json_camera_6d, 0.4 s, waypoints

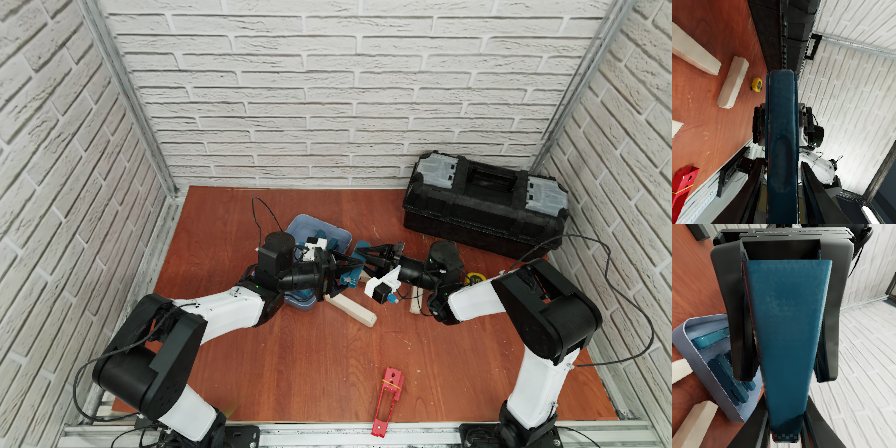R 55 74 842, -94 -27 20, 12 -83 -55, 25. L 41 100 798, 95 -6 31, 12 -82 -55, 37. Camera 877, 1 -64 -77
{"right": {"position": [0.055, 0.074, 0.842], "rotation": [-0.315, 0.491, -0.812, 0.116, -0.829, -0.546], "gripper": 0.025}, "left": {"position": [0.041, 0.100, 0.798], "rotation": [-0.286, -0.562, 0.776, 0.124, -0.825, -0.552], "gripper": 0.037}}

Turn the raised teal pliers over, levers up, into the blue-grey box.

{"right": {"position": [0.055, 0.075, 0.843], "rotation": [-0.317, 0.489, -0.813, 0.114, -0.831, -0.544], "gripper": 0.000}, "left": {"position": [0.042, 0.097, 0.804], "rotation": [-0.303, -0.548, 0.780, 0.118, -0.833, -0.540], "gripper": 0.000}}
